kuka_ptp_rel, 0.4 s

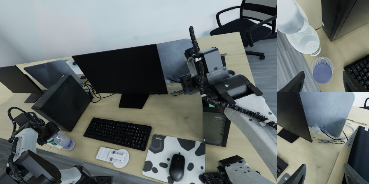R joints 14 53 63 -41 0 0, 290 -239 307, 83 20 -51, 24 -97 0, 67. L joints 45 64 54 -40 0 -1, 217 531 176, 44 45 -78, 72 -69 0, 65. Camera -148 -180 710, 70 26 -67, 5 -95 -32

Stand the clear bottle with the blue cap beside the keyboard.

R: GRIP(66.4)
L: PTP_REL {A1 0.26, A2 0.29, A3 11.45, A4 -10.86, A5 0.46, A6 -0.02}
L: GRIP(65.9)
